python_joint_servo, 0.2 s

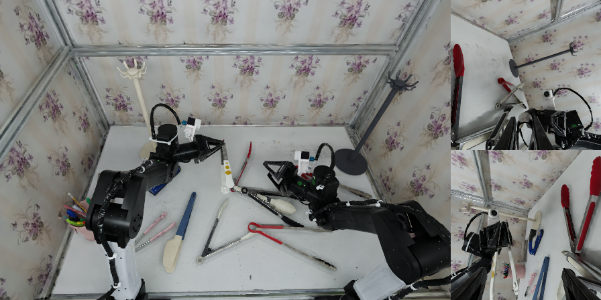R joints 17 93 33 50 -31 69, 378 -97 177, 66 74 -14, 12 -29 -95, 77. L joints -11 113 68 32 56 -59, 463 67 208, 36 -92 -13, -27 -24 93, 18. Camera -119 70 875, 64 -3 -77, -2 -100 2
right.servo_j([0.293, 1.629, 0.576, 0.878, -0.536, 1.202])
right.gripper.move(0.077)
left.servo_j([-0.197, 1.973, 1.188, 0.555, 0.981, -1.034])
left.gripper.move(0.018)

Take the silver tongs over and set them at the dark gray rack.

right.servo_j([0.328, 1.723, 0.626, 1.077, -0.607, 1.353])
left.servo_j([-0.226, 2.068, 1.274, 0.700, 1.058, -1.250])
left.gripper.move(0.000)
